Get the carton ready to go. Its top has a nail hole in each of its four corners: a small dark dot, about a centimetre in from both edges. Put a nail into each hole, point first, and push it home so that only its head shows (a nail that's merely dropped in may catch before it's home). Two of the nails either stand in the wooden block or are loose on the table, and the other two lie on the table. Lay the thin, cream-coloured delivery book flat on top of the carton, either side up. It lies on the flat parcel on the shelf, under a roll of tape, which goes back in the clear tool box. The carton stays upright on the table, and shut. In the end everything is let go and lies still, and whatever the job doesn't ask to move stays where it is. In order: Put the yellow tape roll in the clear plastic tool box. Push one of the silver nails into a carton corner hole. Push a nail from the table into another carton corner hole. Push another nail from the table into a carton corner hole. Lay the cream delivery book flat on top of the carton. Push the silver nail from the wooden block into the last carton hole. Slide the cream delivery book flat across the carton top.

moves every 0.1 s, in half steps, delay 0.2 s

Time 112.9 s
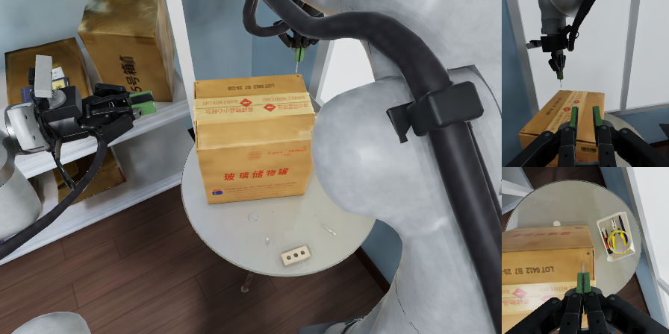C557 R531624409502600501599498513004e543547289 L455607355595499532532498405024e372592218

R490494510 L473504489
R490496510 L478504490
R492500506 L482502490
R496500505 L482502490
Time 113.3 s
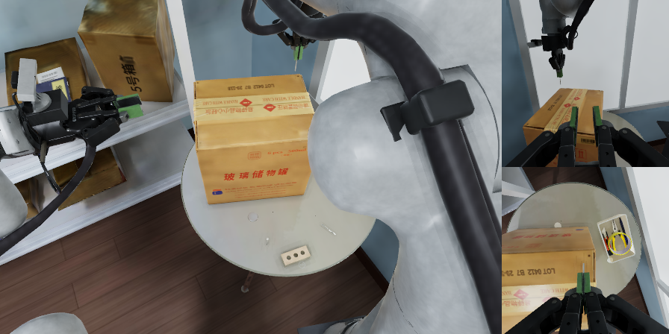C557 R530623410501600501599499515004e543547290 L451607353595499532532498405024e373592215

L484502492
L484504492
L488504493
R501498496 L494504495
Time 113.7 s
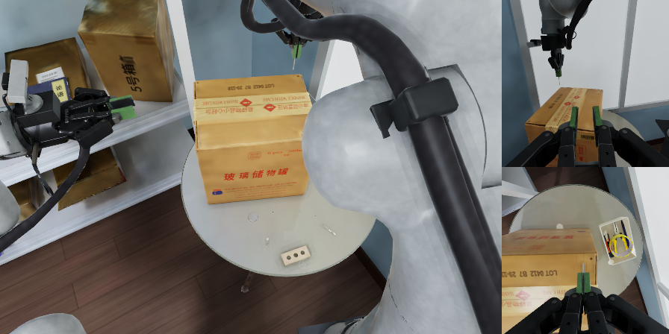C557 R530623411500600501599499516004e542548291 L448607352595499532532498405024e374592214

L498504496
hold
hold
hold
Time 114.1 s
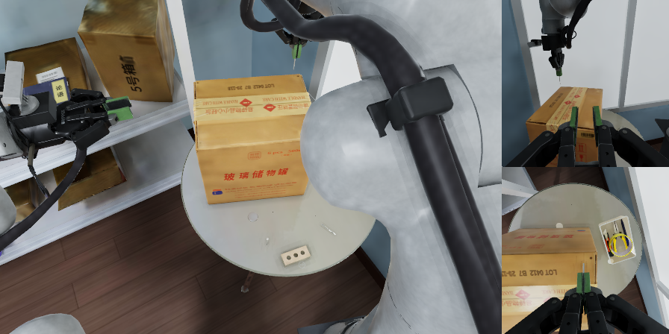C557 R530623411501600501599499516004e542548291 L447607352595499532532498405024e374593213

hold
hold
hold
L500496500
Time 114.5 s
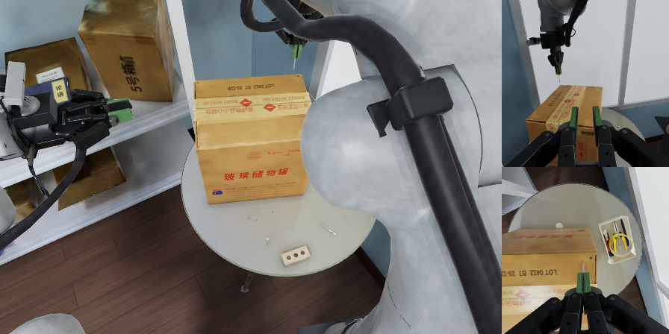C557 R530623411501600501599499516004e542548291 L447608352595501531531499405024e374593213

L500494500
L500494500
L500494500
R507506498500502500496 L500494500
R513510500 L500496500
R513512500
R516516500
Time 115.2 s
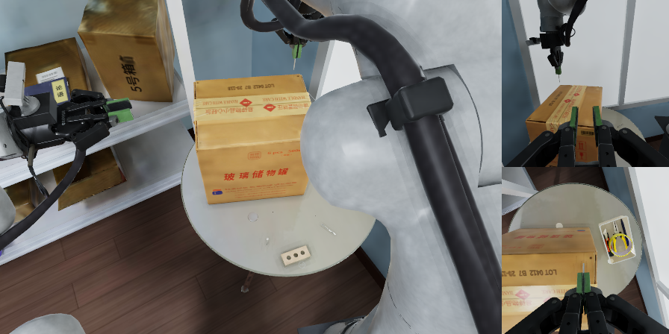C557 R530623411501600500599499515004e542548291 L447608352595500531531499405024e374593213

R514518501502502501496
R516520503
R512516504
R506516508
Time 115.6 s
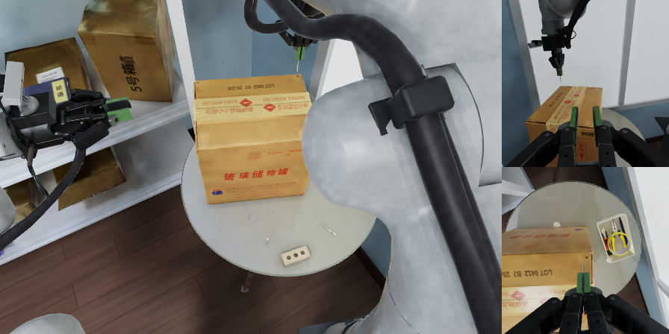C557 R533624410501600499599499514004e542548291 L447607352595500531531500405024e373594213

R502516507
R499514507
R499512507
R497510507
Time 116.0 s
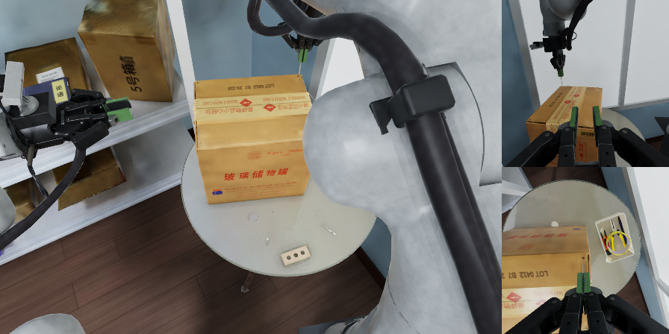C557 R534626410501600499599499514004e542548291 L447607352595500531531500405024e373594213

R497508507
R498508506
R497504503
hold
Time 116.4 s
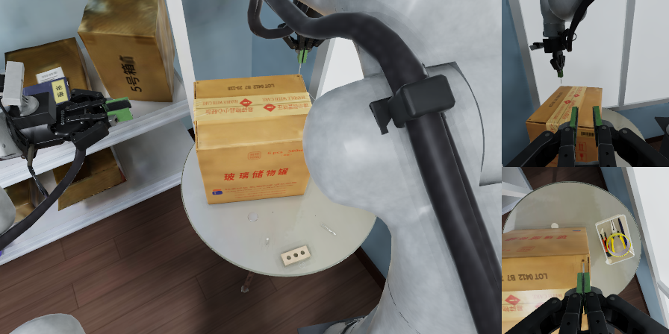C557 R534627411500600500599500514004e542548291 L447607352595500531531500405024e373594213

hold
hold
hold
hold
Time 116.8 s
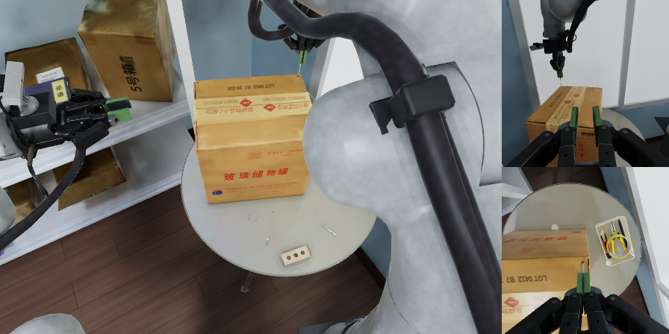C557 R533627411500600501599500514004e542548291 L447607352595500531531500405024e373594213

hold
hold
hold
hold
R501502498
R500504497
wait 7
R501500498
R500504500
R502504501
R502506501
R502506501
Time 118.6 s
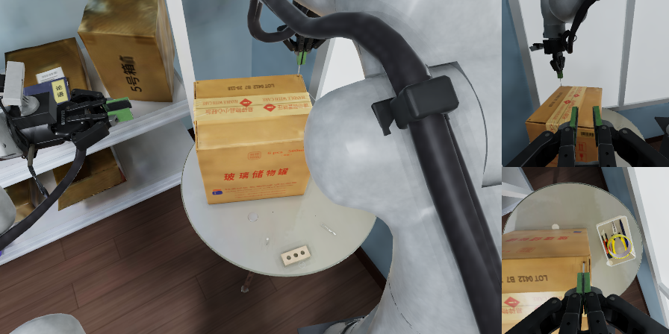C557 R533628411500600501599500514004e542548291 L447607352595500531531500405024e373594213

R502508501
R502508501
R502510501
R502508501
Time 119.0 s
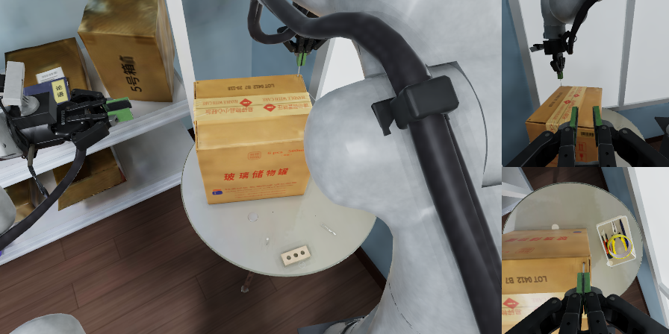C557 R533629411500600501599500514004e542548291 L447607352595500531531500405024e373594213

R502506501
R500502503
hold
hold
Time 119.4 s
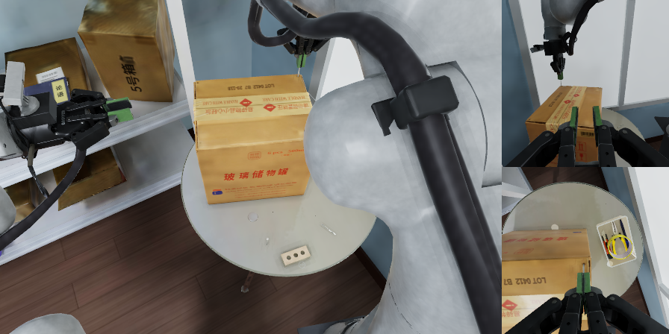C557 R533630411500600501599500514004e542548291 L447607352595500531531500405024e373593213

R500512503
R500522503
R500532503
R500536503
R500530503
R502528504
R502526504497500497496
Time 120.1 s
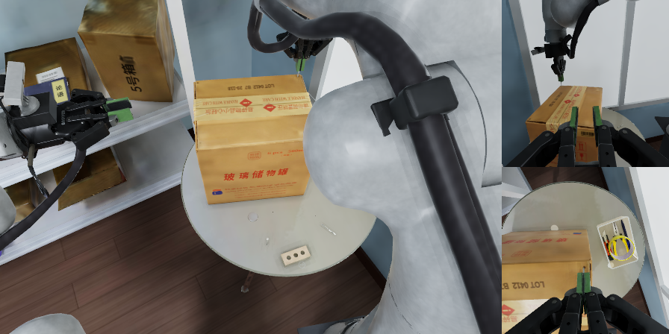C557 R533633411500600501599500514004e542548291 L447607352595500531531500405024e373593213

R502528504
R501524506
R501524506
R501522506
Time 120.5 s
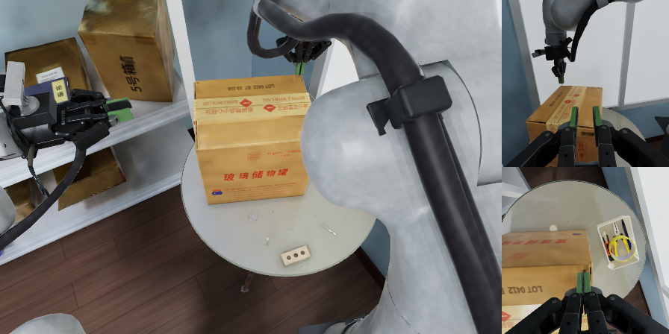C557 R533636410500600501599500514004e542548291 L447607352595500531531500405024e373593213

R501520506
R501520506
R501518506
R501516506
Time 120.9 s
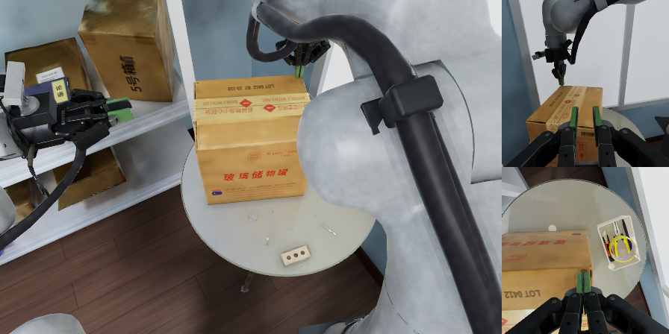C557 R533638410501600501599499514004e541549292 L447607352595500531531500405024e373593213

R501514506
R501512506
R501510506
R501508506
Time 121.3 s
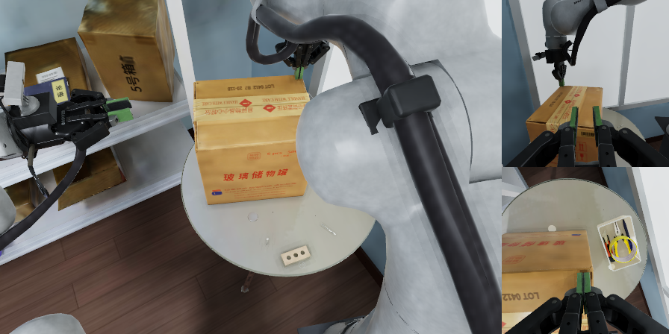C557 R533639410501600501599499514004e541549292 L447607352595500531531500405024e373593213

R502506507
R501506506
R501506506
R501506506
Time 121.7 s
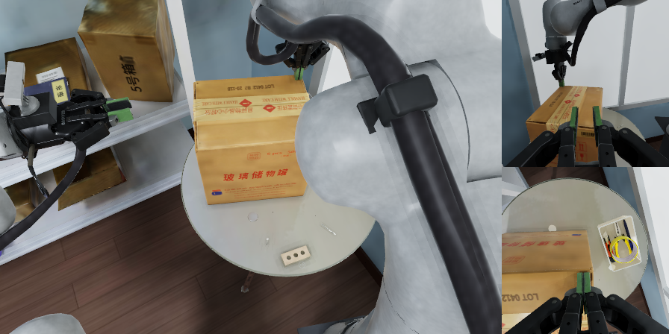C557 R533639410500600500599500514004e541549292 L447607352595500531531500405024e373593213

R502506504
R502506504
R502506501
R503506500
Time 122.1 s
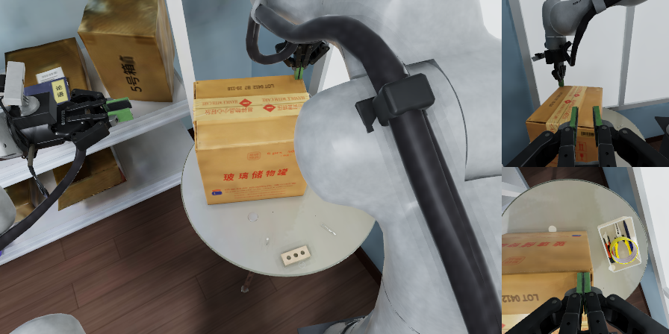C557 R533639411500600501599500514004e540549293 L447607352595500531531500405024e373593213

R503506500
R503506500
R503506500
R503504500
R503504500
R503506497498502499514
R503506497498502499510
R503506497498502499509
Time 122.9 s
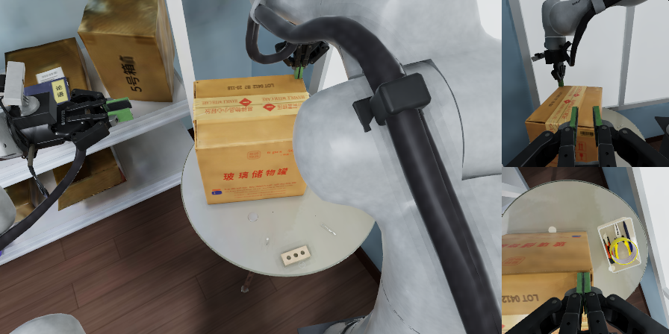C557 R533639411500600501599500514005e540550293 L447607352595500531531500405024e373593213

R501506496
R501506496
R501506496
R501506496
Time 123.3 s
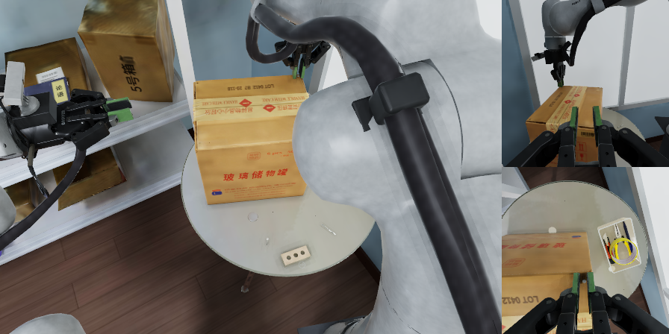C557 R533639412500600501599500514014e540550293 L447607352595500531531500405024e373593213

R501506496
R501506496
R501506496
R501506496
R508470491
R511434486498504499500
R530434470498520499500
R548438454500538500500
R566456432498550499500
R569470415499556502500
R568482403499558502500
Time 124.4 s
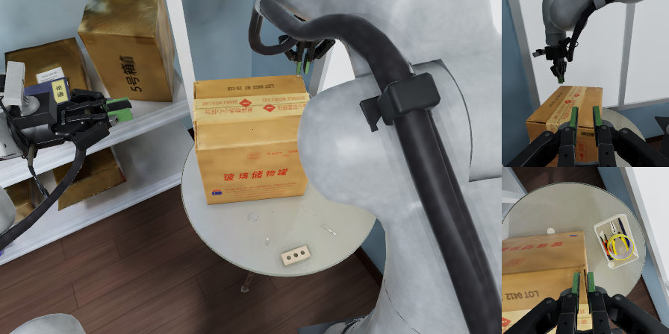C557 R538634411501600501600499501014e543548291 L447607352595500531531500405024e373593213

R565490401500558503500
R561494403502558504500
R556498406503558505500
R550502410505556507500
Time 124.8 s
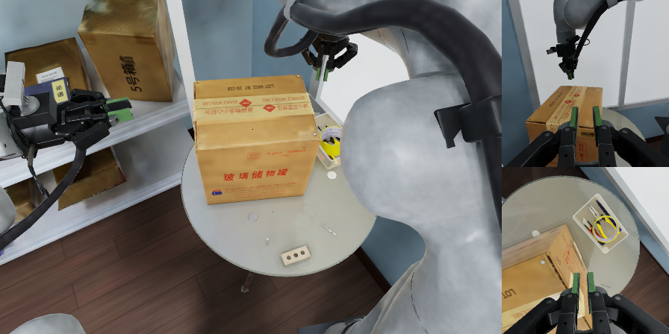C557 R549634401503600499596496472014e551544284 L447607352595500531531500405024e373593213

R545504413505556507500
R539510413505556507500
R535514415505558507500
R530520416505558507500
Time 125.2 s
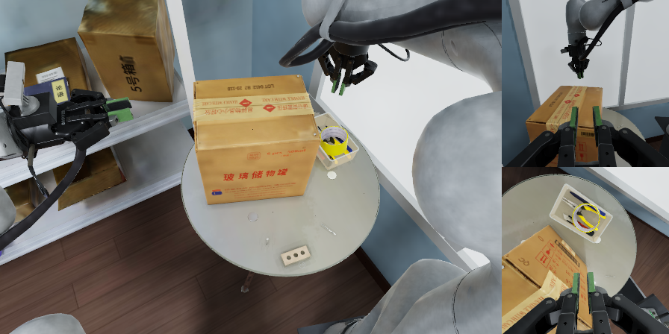C557 R558635391503600498584496445014e562541276 L447607352595500531531500405024e373593213

R524524416506556505500
R518528417505556504500
R513532418505556504500e562502421
R507538418505556504500
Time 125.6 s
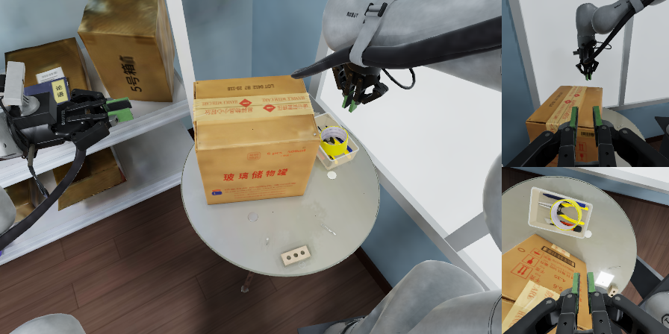C557 R563640381502600498564497423014e570540268 L447607352595500531531500405024e373593213

R503542420506558502500
R500546420506558502500
R494548418506558502500
R489552419506556502500
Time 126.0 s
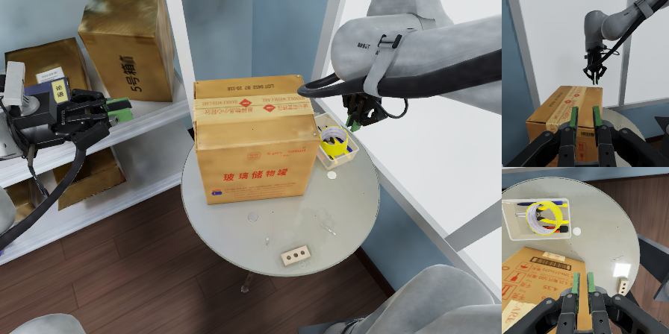C557 R565648372501600497539497408014e574540262 L447607352595500531531500405024e373593213

R483556419507556501500
R479558421507556501500
R476560421507556501500
R477560424506556502500
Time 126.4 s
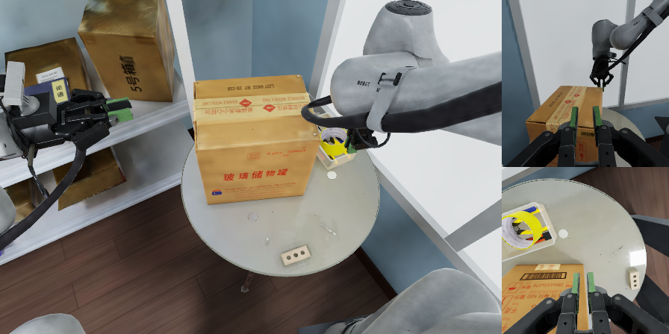C557 R564658363501600497511497401014e575540258 L447607352595500531531500405024e373593213

R475558426506556502500
R476558429507556501500
R476556429507558501500
R474558427507554501500
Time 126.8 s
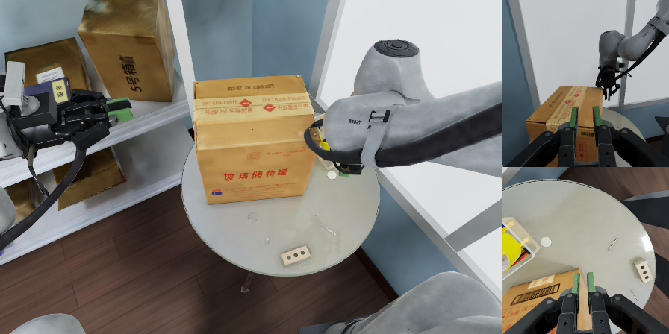C557 R561669353501600497482497402014e574540256 L447607352595500531531500405024e373593213

R474560427506552502500
R478548441504540501500
R480552448506542499500
R483550455506542499500
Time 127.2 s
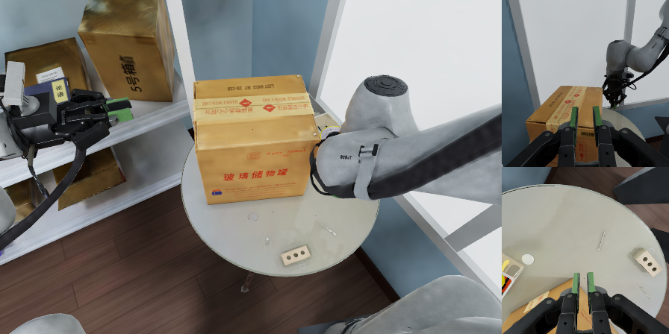C557 R557679344500600497457498410014e573540256 L447607352595500531531500405024e373593213

R486544463504536498500
R490542471503524500500
R494536482503516500500
R494534488503512500500
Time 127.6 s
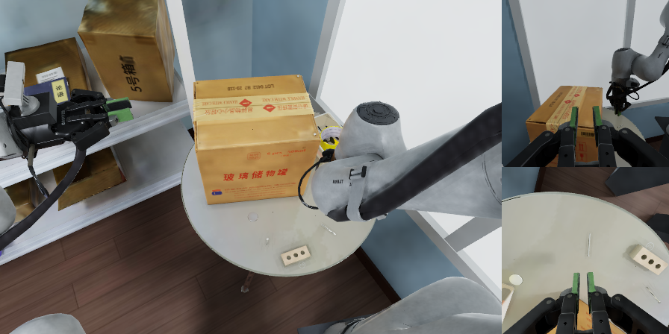C557 R556687339500600498441499419014e570539259 L447607352595500531531500405024e373593213

R492528491503508500500
R491524492503508503500
R488520493503506503500
R486516491503506503500
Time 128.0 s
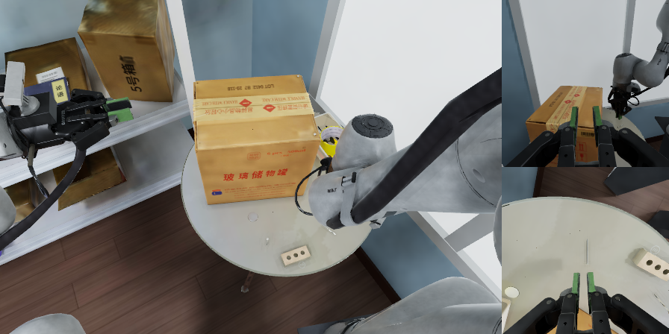C557 R556692338501600499438500421014e567539265 L447607352595500531531500405024e373593213

R485514490502504504500
R484514492502506504500
R484508492
R485502493
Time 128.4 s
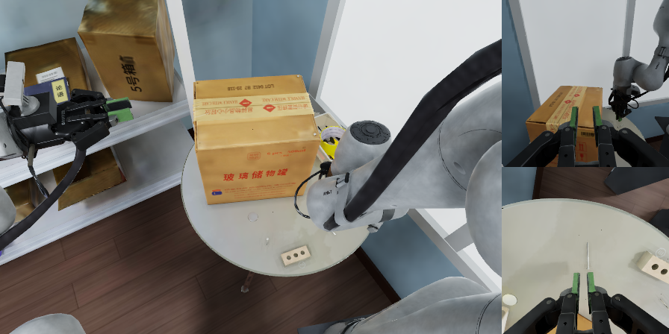C557 R556695337501600499436500423014e565540269 L447607352595500531531500405024e373593213

R487498494
R487494494
R487492494
R487492494
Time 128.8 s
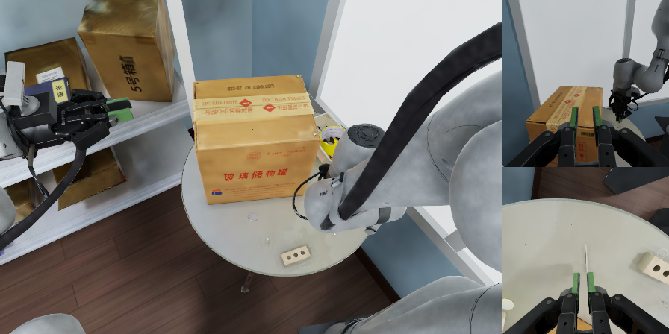C557 R556697337502600498436500423014e564540271 L447607352595500531531500405024e373593213

R489492494
R491490495
R494490498
R496492499
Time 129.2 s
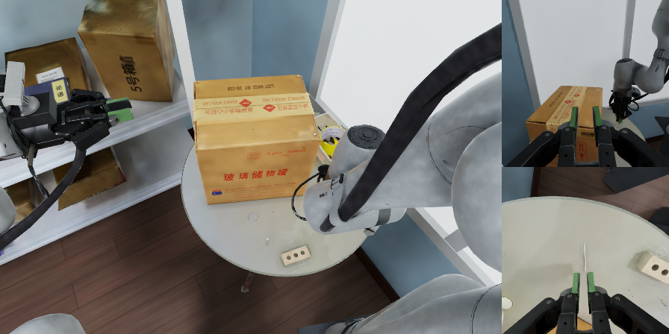C557 R555697337501600499436500423014e564540270 L447607352595500531531500405024e373593213

R498496499
hold
hold
R504502498
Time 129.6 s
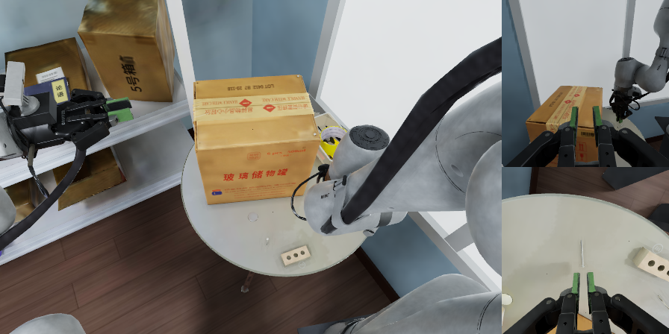C557 R554695337499600500435500424014e566540269 L447607352595500531531500405024e373593213

R503502500
R503502500
R503502500
R503502500
R504502501
R503502503
R503502503
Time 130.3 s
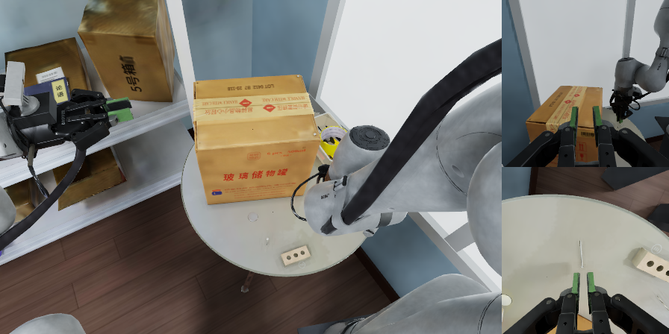C557 R554696336499600500435499424014e565540269 L447607352595500531531500405024e373593213

R503502503
R502508504
R501514506
R498518509
R496522512
R493526515
R495528516
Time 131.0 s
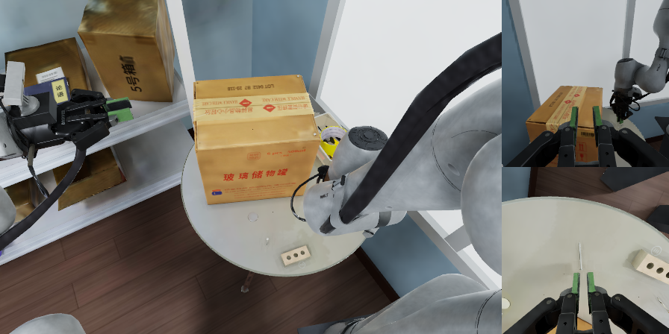C557 R554697336500600498434499425014e564540271 L447607352595500531531500405024e373593213

R497528516
R500528516
R503528515
R503526515
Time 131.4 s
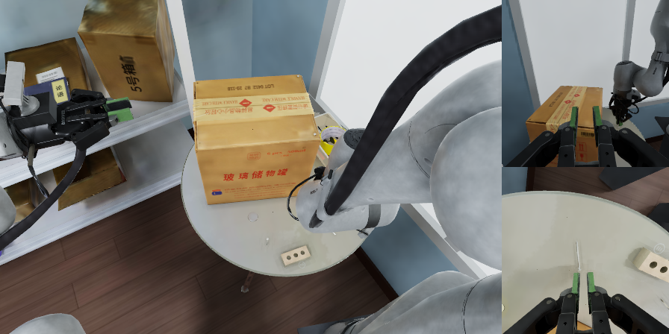C557 R553700337499600498434498425014e560541275 L447607352595500531531500405024e373593213

R503524513
R503524513
R501524511
R504524511
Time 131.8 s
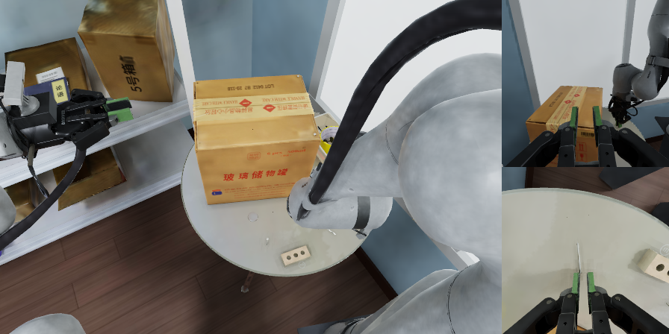C557 R553703337499600498434498425014e556542279 L447607352595500531531500405024e373593213

R505518509
R510514510
R510508510
R510506510
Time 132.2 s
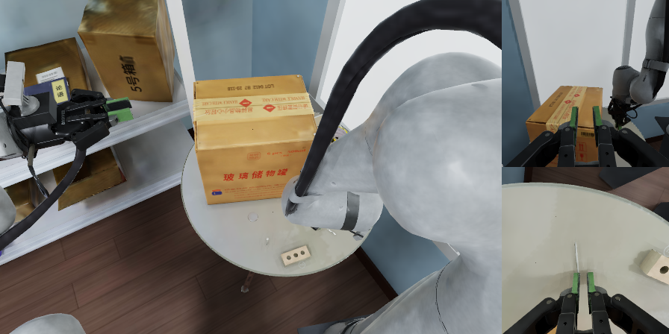C557 R552705337499600498434498425014e553543282 L447607352595500531531500405024e373593213

R510504510
R508504509
R508504506
R505502504
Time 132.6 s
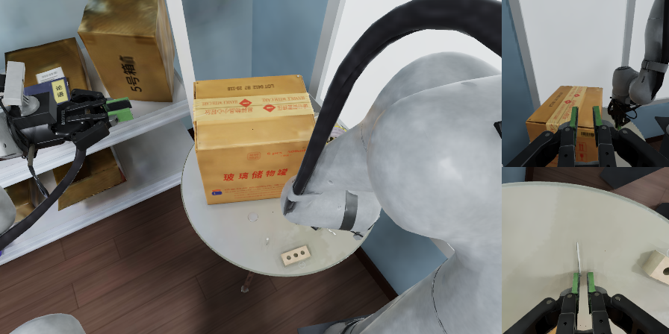C557 R552705338499600499435499424014e553543283 L447607352595500531531500405024e373593213

hold
hold
hold
hold
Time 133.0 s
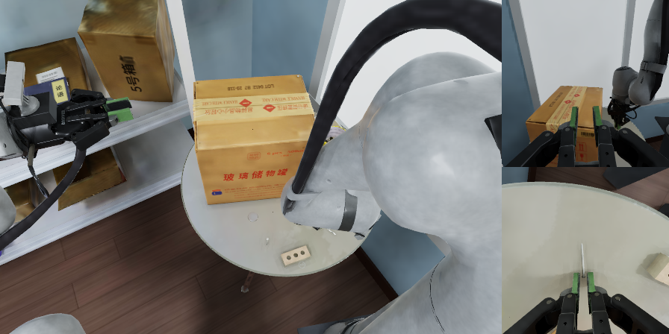C557 R553706338500600499435500424014e552544284 L447607352595500531531500405024e373593213

R500502500
hold
R500504500
R500506500
R501506498
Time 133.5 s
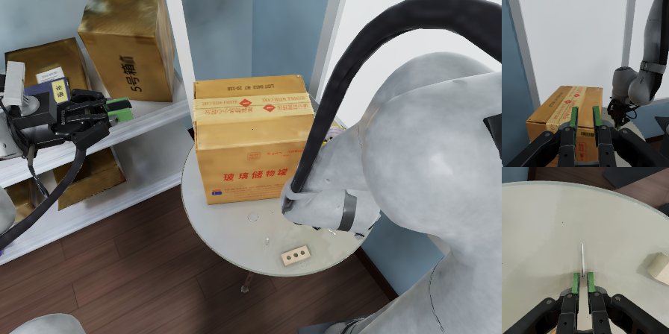C557 R553706338500600500435499424014e552544284 L447607352595500531531500405024e373593213

R503506500
R503504500
hold
hold
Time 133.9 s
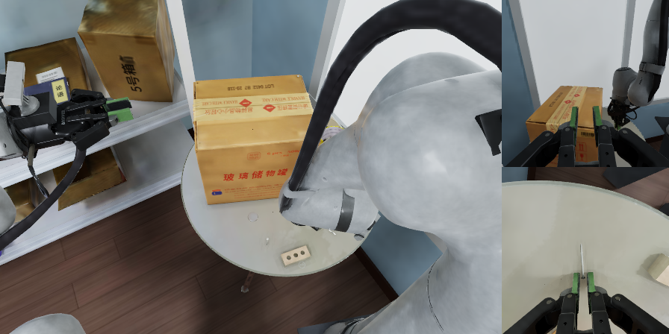C557 R553707338500600500435499424014e551544285 L447607352595500531531500405024e373593213

hold
R502502501500502500486
R502502501500502500486
R502502501500502500489
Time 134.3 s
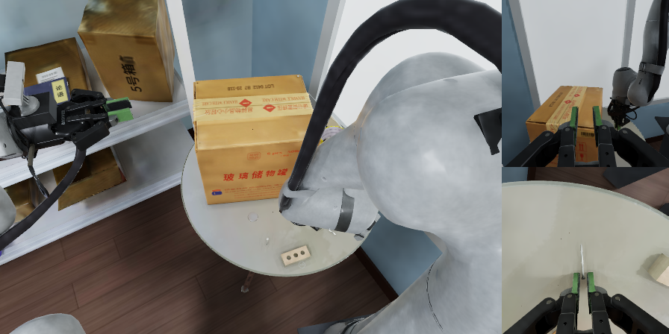C557 R553707338500600500435499424011e551544285 L447607352595500531531500405024e373593213

hold
hold
hold
hold
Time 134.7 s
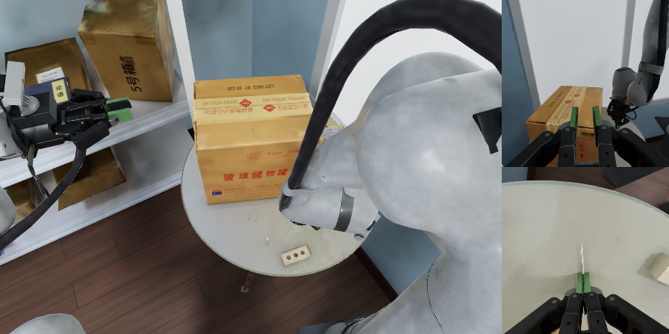C557 R553707339499600500435499424004e551544285 L447607352595500531531500405024e373593213

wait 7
R501476498498494499496
R500450500498488499496
R497424497500474500496
R485400493499464504496
R476384488501458508496
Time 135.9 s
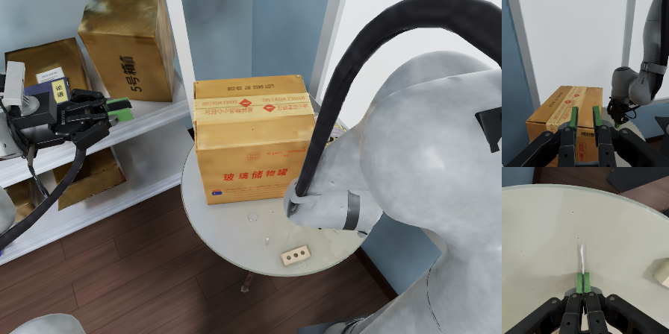C557 R556705340504600499441502419004e555543281 L447607352595500531531500405024e373593213

R473380486500454510496
R474378484502452510496
R474380481502448507496
R474382479502446507496
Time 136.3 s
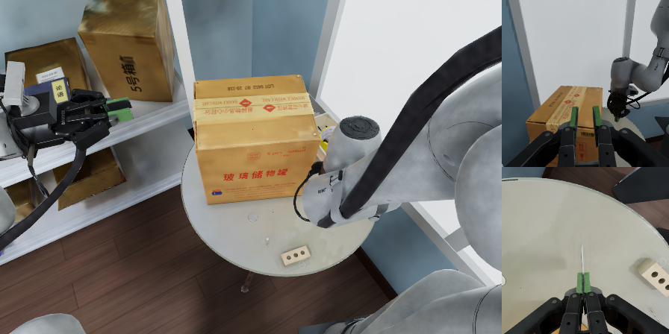C557 R553691340503600498462499408004e568540267 L447607352595500531531500405024e373593213

R472384477503444505496
R473386476502444504496
R473388476503444503496
R472392474503444503496
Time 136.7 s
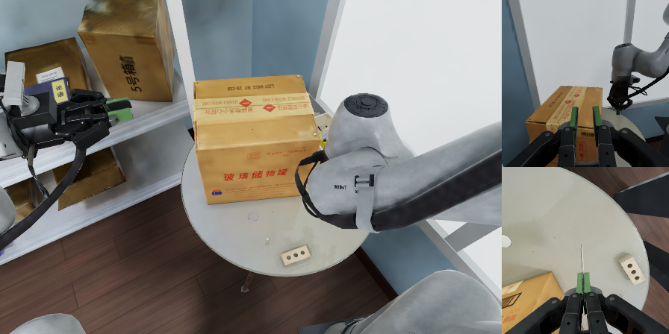C557 R550676339501600498488499401004e579542250 L447607352595500531531500405024e373593213

R472394474503442503496
R474398479502442501496
R474400481502442501496
R476404488502444501496 L518496510516500505506
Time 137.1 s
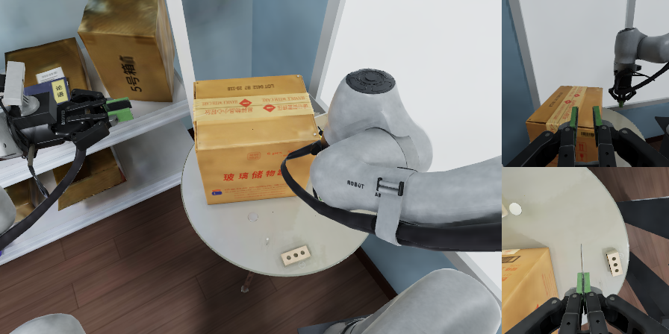C557 R546662337501600499517499401004e588546239 L447607352595500531531500405024e373593213

R475408493502444501496 L536492519531500510506
R474412497502444501496 L553490527543500514500
R473414501499444502496 L563490530549500516500
R474418507499444502496 L564492529550500518500
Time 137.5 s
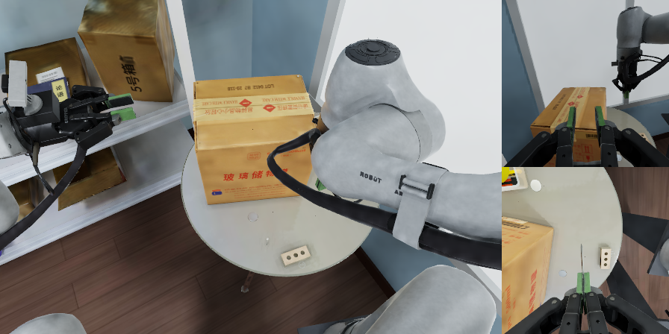C557 R542649337501600501545500411004e594550235 L450606354595500532532512406030e372595216

R471420513497444500496 L563492528553502517500
R472424519497444500496e516500534 L558490527553502517500
R471426523496446502496e508494540 L558488527553502517500
R473430533494446501496 L557488528553500517500
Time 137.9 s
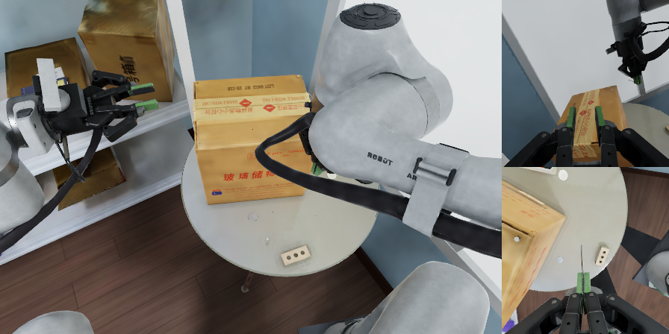C557 R538637340501600502569501428004e598551237 L460605359595501532529538412030e369598224

R473432540496446499496 L557488528554500516500
R471438548494446498496 L557488528554500516500
R470440553494446498496 L558488527554500516500e492528561
R471444561493446497496 L557488528556500517500e495524563
